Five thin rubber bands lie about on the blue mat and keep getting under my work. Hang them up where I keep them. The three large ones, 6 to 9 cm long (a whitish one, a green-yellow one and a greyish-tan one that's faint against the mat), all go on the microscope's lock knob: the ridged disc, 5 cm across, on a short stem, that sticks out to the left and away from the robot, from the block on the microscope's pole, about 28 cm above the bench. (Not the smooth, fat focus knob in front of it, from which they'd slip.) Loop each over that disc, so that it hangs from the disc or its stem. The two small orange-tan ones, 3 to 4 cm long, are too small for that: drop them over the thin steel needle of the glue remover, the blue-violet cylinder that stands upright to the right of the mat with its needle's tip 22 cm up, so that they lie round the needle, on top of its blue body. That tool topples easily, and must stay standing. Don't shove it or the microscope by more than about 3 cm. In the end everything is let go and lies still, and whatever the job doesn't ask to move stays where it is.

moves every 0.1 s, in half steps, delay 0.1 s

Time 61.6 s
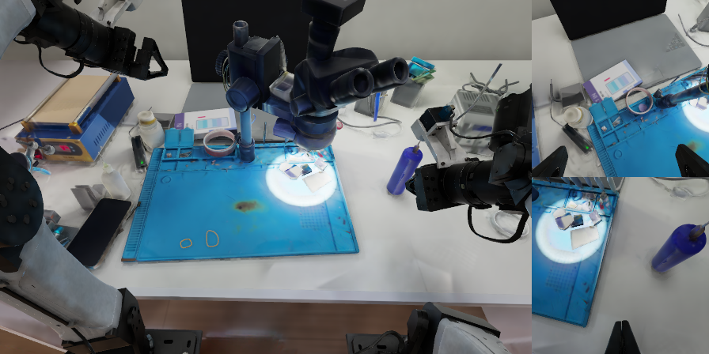C549 R568594333483576562598505521003 L446563378530572563591498459094

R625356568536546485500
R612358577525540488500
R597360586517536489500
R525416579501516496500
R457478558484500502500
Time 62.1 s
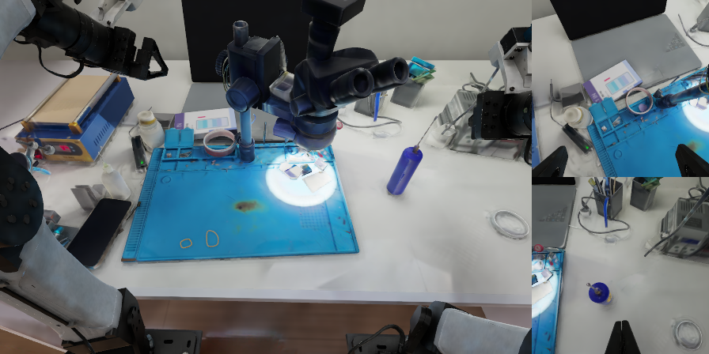C549 R590571350505569573600498495003 L446563378530572563591498459094

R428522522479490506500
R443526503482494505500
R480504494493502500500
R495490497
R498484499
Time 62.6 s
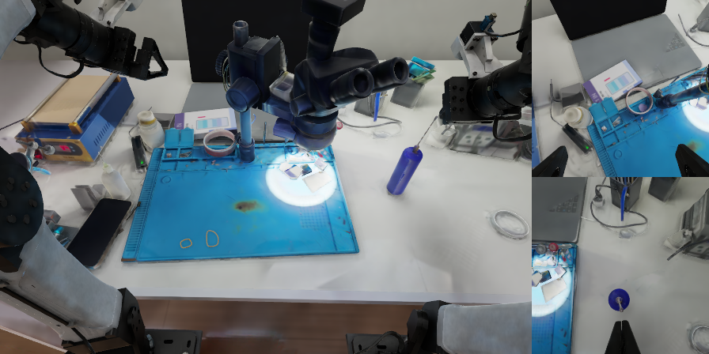C549 R580575355498577563600501501003 L446563378530572563591498459094

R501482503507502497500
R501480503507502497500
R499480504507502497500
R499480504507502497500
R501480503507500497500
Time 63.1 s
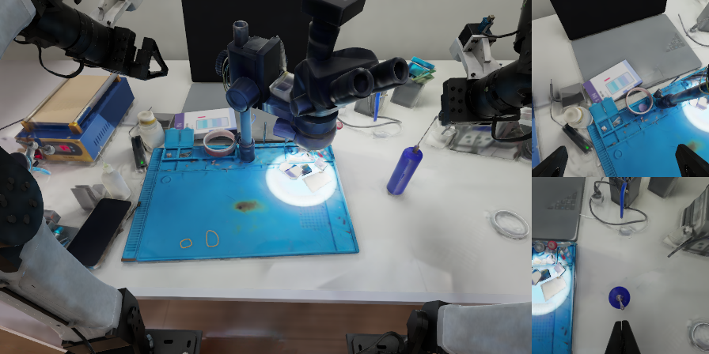C549 R580576354499578563600501500003 L446563378530572563591498459094

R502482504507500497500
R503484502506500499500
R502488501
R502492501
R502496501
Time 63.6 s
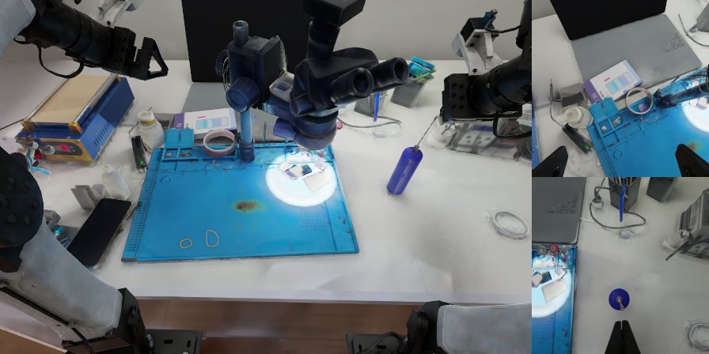C549 R580574354500577564600500500003 L446563378530572563591498459094

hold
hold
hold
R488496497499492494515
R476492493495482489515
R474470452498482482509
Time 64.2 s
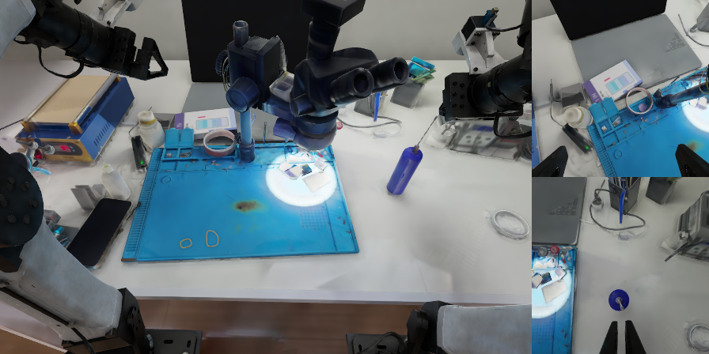C549 R580573355500576565600499501013 L446563378530572563591498459094

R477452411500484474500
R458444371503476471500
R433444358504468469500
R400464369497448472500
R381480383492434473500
